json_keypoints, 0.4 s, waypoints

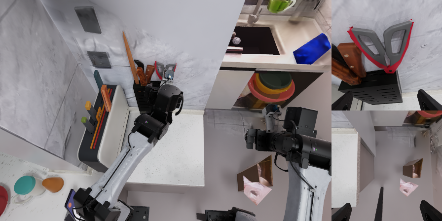R 275 -280 298, 46 -2 -89, -2 -100 1, 95. L 446 81 346, 92 7 -38, -2 -98 -21, 90. Camera 30 48 901, 49 3 -87, 5 -100 0
{"right": {"points": [219.6, -277.3, 404.5, 275.7, -222.5, 297.2, 273.9, -337.0, 298.8]}, "left": {"points": [335.1, 73.2, 391.5, 444.9, 27.4, 334.4, 446.8, 134.8, 357.7]}}

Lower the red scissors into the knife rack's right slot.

{"right": {"points": [219.5, -277.3, 404.5, 275.7, -222.4, 297.2, 273.9, -337.0, 298.9]}, "left": {"points": [286.0, 69.4, 399.5, 397.9, 20.0, 347.4, 398.8, 132.6, 368.5]}}
